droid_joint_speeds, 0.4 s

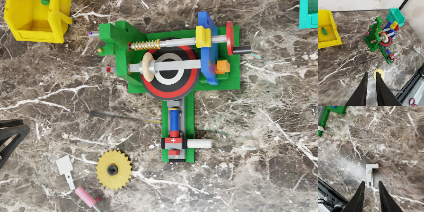R joints -39 74 47 -61 -30 -62, 208 -365 90, 34 37 -87, 43 -88 -20, 31. L joints -2 68 58 -46 30 12, 295 216 202, 50 -51 -71, -47 -84 27, 18. Camera 299 -189 692, 7 32 -95, 3 -95 -32

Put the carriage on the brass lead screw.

[-0.50, -0.18, -0.35, 0.15, -0.30, -0.54, 0.67, 0.00, 0.00, 0.00, 0.00, 0.00, 0.00, 0.81]
